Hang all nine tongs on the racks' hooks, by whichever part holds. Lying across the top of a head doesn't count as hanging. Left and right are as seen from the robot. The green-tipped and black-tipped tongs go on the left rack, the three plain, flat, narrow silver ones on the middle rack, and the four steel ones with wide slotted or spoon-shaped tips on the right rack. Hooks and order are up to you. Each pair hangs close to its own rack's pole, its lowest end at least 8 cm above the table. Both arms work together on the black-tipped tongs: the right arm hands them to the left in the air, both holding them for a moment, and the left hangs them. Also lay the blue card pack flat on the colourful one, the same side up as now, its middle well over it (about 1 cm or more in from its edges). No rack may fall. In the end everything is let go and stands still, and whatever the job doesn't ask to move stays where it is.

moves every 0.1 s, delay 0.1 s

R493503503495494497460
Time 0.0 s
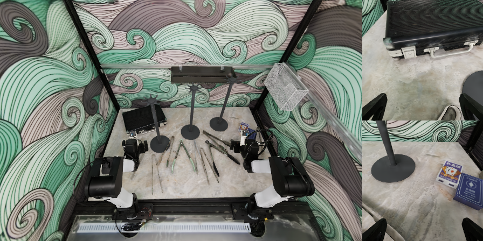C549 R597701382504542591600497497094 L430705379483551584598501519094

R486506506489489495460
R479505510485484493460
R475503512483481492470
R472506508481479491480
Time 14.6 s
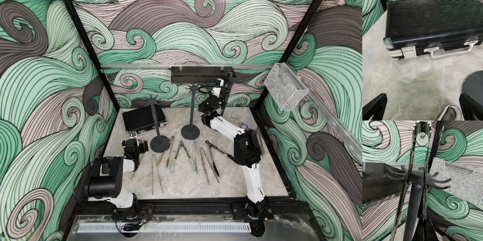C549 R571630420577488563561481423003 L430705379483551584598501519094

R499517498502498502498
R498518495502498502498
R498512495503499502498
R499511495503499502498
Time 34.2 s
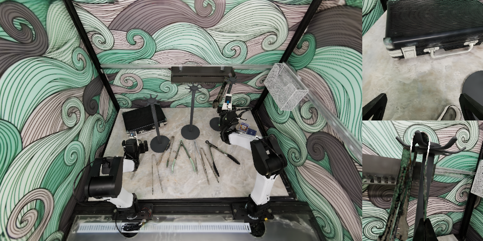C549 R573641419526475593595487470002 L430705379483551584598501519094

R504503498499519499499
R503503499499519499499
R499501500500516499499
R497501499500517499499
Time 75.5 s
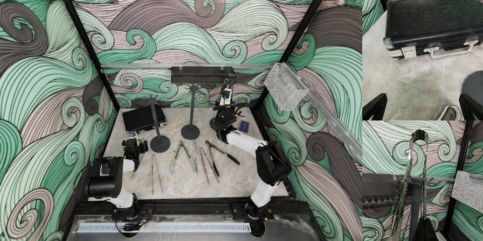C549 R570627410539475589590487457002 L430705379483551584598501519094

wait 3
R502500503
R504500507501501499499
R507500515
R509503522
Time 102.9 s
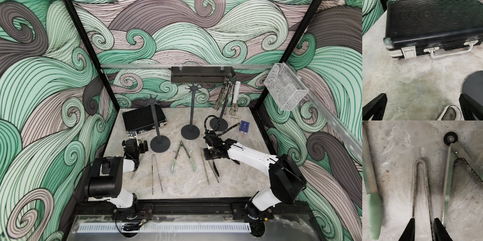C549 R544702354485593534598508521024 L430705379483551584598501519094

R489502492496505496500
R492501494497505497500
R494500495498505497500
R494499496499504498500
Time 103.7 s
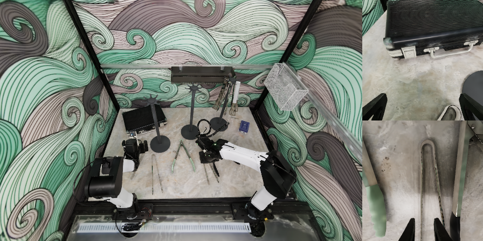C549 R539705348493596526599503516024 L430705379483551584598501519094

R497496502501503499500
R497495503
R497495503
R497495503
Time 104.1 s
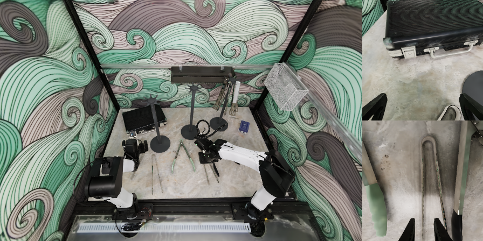C549 R539706348494597525599502514024 L430705379483551584598501519094

R497496503
R499498502
hold
hold
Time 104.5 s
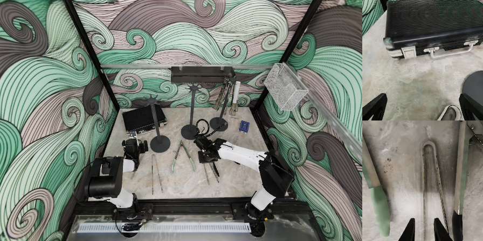C549 R538705349495596527599502513024 L430705379483551584598501519094

hold
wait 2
R499510503
R498518506
R498523508
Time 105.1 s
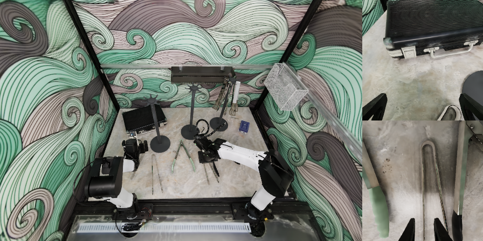C549 R538705349495596526599502513024 L430705379483551584598501519094

R499522508501499500500
R500519505
R501516503
R502515502
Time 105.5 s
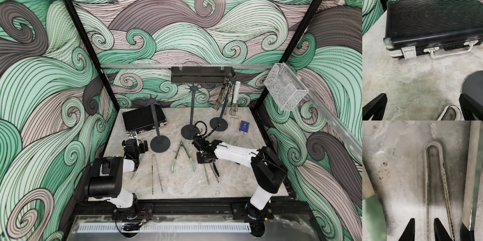C549 R537711350495596526599501513024 L430705379483551584598501519094

R503515501
R504515500
R504515500
R504513500
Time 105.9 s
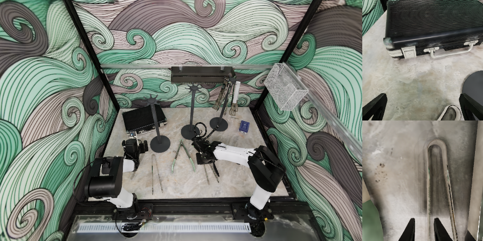C549 R537714351495596527599502513024 L430705379483551584598501519094

R503510500
R504508500
R504506500
R505506499
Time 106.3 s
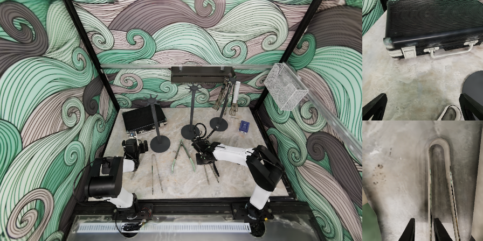C549 R536716351494596527599502513024 L430705379483551584598501519094

R505506498
R505506498
R505505499
R503503500
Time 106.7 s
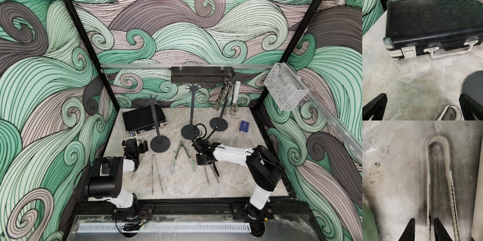C549 R537717351495596527599502514024 L430705379483551584598501519094

R501501501
R500501500
hold
hold
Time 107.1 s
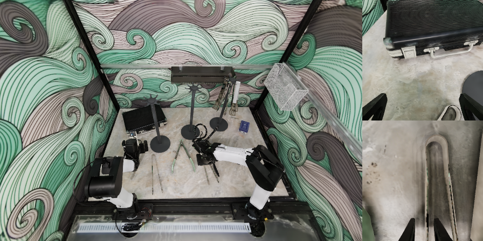C549 R537717351495596527599501514024 L430705379483551584598501519094

hold
R501500499500500500476
R500500499500500500476
R500500500500500500493
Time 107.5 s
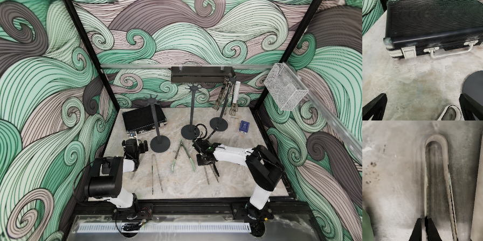C549 R538717351495596527599501514005 L430705379483551584598501519094

hold
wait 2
R500485499
R500470499
R499452504506498505499
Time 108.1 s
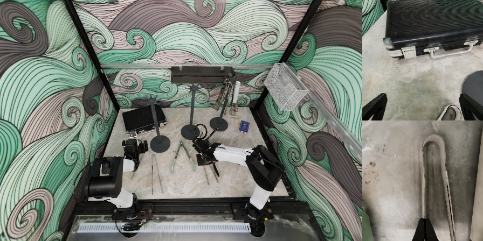C549 R538717351496596527599500514002 L430705379483551584598501519094

R495437511513495510499
R494429519520492514499
R496432521522491514499
R499440523522490514499
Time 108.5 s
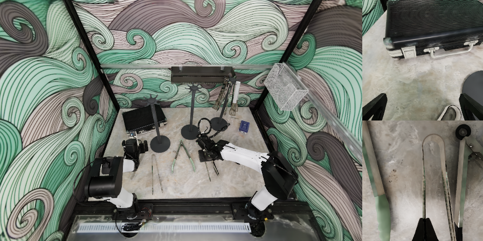C549 R538702353487592537598507518002 L430705379483551584598501519094

R499445523522489514499
R498445525523488515499
R495442527525487516499
R494440528527487517499
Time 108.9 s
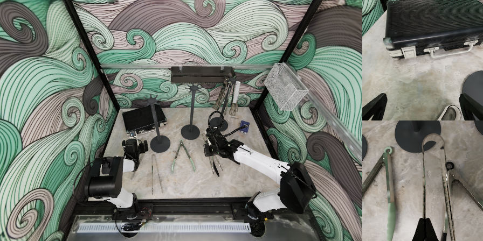C549 R541689360474582552595513527002 L430705379483551584598501519094

R493438528528486517499
R492436528528486518499
R492433528529485518499
R491431527530485519499
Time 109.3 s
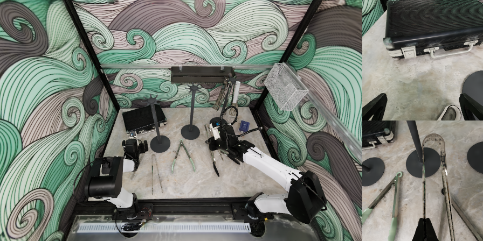C549 R543678369461566564591519537002 L430705379483551584598501519094

R491429525531485518499
R490427524532484518499
R489424523533484518499
R488423522533484518499
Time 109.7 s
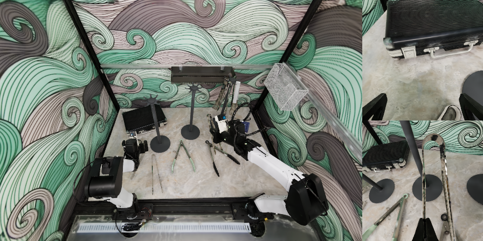C549 R545666378447545572585522549002 L430705379483551584598501519094

R487425520533484518499
R485426520532484517499
R484422518533484516499
R485430510528487513499
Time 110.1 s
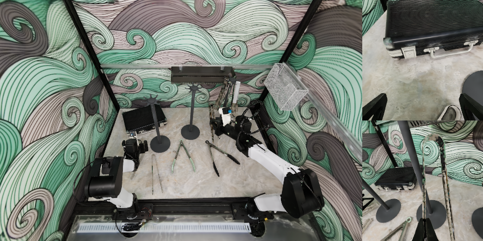C549 R543655386435522573576522561002 L430705379483551584598501519094

R482423509529488513499
R480420509530488514499
R480428510525490511499
R482441506519493508499
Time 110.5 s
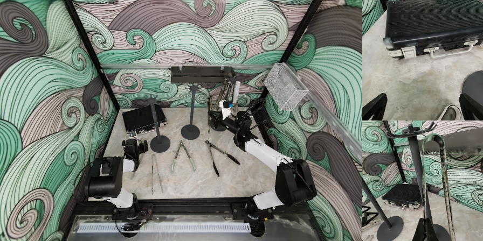C549 R539643393428502569569517571002 L430705379483551584598501519094

R485452500514495506499
R487458498512496505499
R487464498510496504499
R489467499508497504499
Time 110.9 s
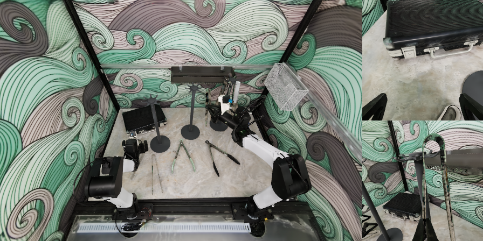C549 R536636396426495567566513574002 L430705379483551584598501519094

R489468500508497503499
R489469500508497503499
R491472499507498503499
R493476498506498503499
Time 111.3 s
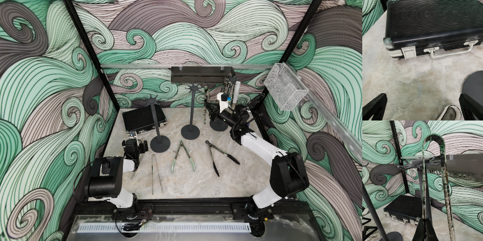C549 R534633397425493566565512575002 L430705379483551584598501519094

R495476496506498503499
R496476497506498503499
R496476497506498503499
R496476496506498503499
R496479496505498502499
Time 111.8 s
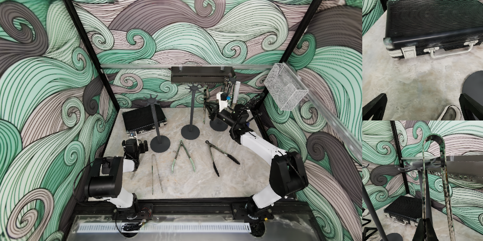C549 R533632397425492566565512575002 L430705379483551584598501519094

R497485496504499502499
R498490496503499501499
R500494497
R501495498
